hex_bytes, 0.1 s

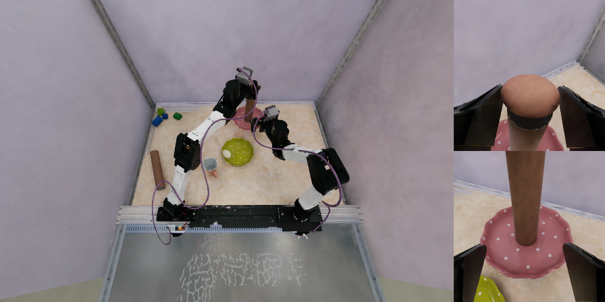R 145 752 623, -37 2 93, 93 0 37, 86. L 114 626 731, 58 -6 81, 81 -8 -59, 58. Camera 965, -3 87 49, 100 3 0

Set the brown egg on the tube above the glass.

8008008008008008000007E57FB7FE80080080068B
